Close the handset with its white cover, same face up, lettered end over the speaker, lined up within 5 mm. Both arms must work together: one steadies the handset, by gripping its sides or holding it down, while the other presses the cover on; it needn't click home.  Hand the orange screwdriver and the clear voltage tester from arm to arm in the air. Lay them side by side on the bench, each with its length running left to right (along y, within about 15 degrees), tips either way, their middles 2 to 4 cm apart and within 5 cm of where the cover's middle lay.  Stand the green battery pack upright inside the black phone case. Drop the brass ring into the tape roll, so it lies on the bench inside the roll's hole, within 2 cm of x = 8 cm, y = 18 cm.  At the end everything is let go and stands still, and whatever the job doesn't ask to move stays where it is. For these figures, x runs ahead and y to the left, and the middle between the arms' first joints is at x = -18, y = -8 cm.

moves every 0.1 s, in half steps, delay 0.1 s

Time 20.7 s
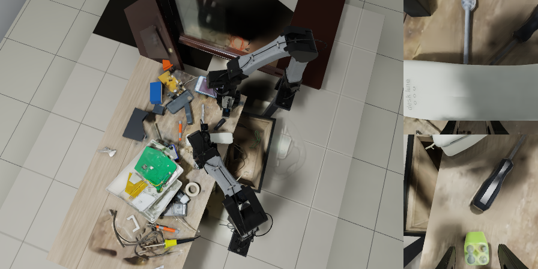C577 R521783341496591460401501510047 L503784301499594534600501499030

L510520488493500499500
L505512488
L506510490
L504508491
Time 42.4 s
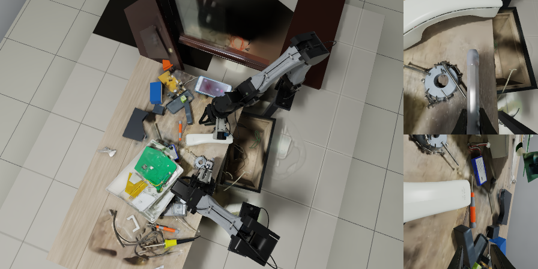C577 R489761318436571471428431492030 L505777270524579557591502459015

R400504489495464469500 L507548487
R408506492496468471500 L506540490
R411510494495470473500 L503532492
R429530494495476473500 L503522492
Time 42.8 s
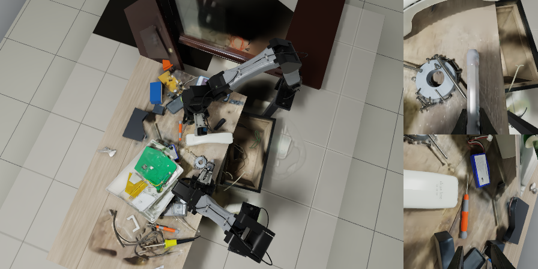C577 R473763319459584464415450481030 L505784269524579556591502458015

R444550496494480471500 L504514491
R469570493494486467500 L504510491
R481578494494490467500 L505508493
R491558496493494479500 L505508493
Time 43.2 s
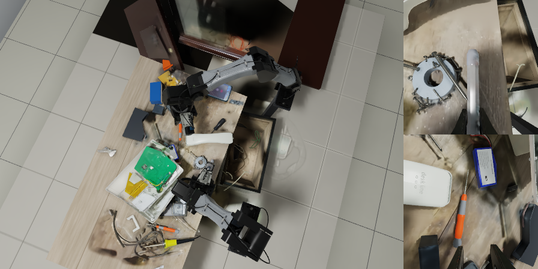C577 R469772318476589462409466476030 L505784269524579556591502458015

R489532497494496492500 L505508493
R492512497 L503506494
R491508500 L503504496
R492510502
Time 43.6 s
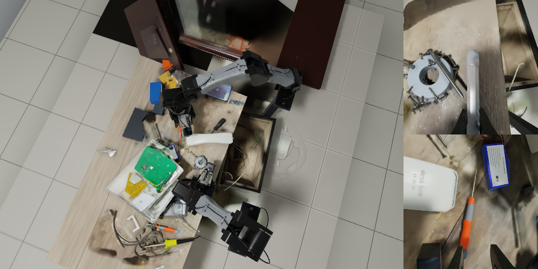C577 R469775317479589460408468476030 L506785269525579556590502457015

R492510502
R492512502
R496514502
R500510500
